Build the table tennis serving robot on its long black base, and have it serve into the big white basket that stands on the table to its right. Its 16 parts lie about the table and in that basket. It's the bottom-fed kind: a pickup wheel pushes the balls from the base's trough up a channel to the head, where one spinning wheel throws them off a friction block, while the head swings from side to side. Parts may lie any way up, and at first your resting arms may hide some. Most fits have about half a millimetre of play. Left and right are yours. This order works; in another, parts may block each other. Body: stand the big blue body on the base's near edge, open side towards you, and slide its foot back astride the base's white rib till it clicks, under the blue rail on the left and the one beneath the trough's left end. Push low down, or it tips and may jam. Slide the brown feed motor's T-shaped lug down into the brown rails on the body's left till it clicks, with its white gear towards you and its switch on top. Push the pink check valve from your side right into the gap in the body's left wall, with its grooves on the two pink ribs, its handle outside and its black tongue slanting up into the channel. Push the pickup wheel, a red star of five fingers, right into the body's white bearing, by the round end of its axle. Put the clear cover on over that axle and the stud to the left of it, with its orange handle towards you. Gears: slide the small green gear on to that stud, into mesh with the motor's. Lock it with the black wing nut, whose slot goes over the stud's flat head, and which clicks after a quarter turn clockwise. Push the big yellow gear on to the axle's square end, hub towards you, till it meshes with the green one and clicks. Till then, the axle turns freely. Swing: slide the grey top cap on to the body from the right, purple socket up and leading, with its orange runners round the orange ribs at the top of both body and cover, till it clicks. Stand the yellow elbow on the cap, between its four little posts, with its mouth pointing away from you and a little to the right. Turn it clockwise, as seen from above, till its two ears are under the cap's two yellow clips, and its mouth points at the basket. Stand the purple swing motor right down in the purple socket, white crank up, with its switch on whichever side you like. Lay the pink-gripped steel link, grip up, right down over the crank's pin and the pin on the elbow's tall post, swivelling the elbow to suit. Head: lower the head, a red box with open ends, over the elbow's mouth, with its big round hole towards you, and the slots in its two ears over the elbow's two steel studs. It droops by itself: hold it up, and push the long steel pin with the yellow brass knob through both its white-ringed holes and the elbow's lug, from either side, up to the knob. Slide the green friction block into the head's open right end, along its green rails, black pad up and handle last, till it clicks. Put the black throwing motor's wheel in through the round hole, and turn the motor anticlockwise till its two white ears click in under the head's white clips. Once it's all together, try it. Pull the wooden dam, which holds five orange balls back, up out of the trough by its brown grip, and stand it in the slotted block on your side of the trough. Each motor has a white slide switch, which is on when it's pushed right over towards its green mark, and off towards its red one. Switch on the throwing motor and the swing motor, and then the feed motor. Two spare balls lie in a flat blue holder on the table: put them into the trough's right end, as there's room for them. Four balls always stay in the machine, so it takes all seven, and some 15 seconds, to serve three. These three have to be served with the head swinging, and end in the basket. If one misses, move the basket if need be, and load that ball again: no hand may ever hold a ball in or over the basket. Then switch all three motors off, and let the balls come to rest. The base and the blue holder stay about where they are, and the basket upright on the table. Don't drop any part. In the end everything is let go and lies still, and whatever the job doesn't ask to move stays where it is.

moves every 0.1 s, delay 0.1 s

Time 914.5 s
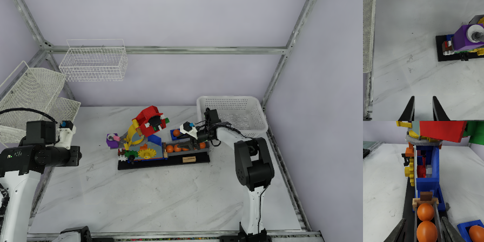C550 R492691379406533492490494599044 L406661341498587550600501502022

R488509499493496505500
R490509499493497505500
R490509499493496505500
R490510498493496505500
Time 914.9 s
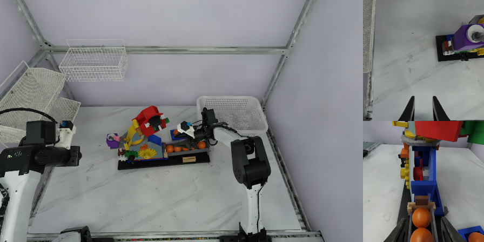C550 R489693381405531492490494599044 L406661341498587550600501502022

R490510498493496504500
R492509496493496504500
R494507495493497504500
R496506494493497504500
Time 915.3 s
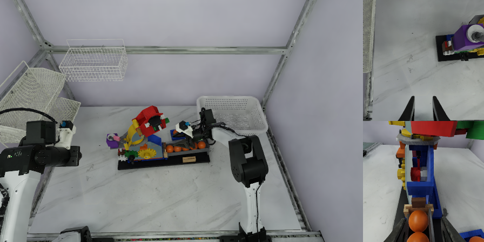C550 R488694382405531492490494599044 L406661341498587550600501502022

R496507493493497504500
R497508492493496503500
R497508491493496503500
R497508490492496503500
